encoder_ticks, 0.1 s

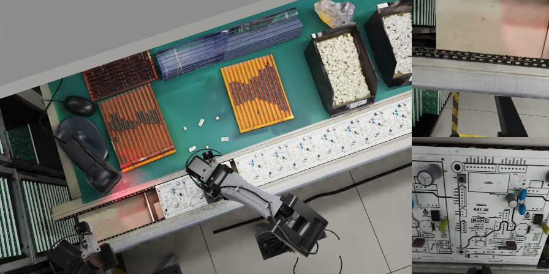R joints 36 96 55 -51 -1 34, 207 -68 34, -5 0 -100, 3 -100 0, 6. L joints 35 58 42 -65 5 30, 142 320 104, 16 2 -99, 10 -100 0, 30. Camera 149 -5 1337, 18 -6 -98, -33 -94 0
2458,3142,2678,1467,2036,2436,6,2452,2703,2525,1306,2109,2391,30

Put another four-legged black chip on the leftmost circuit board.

2493,3128,2669,1494,2053,2492,0,2452,2703,2525,1306,2109,2391,30
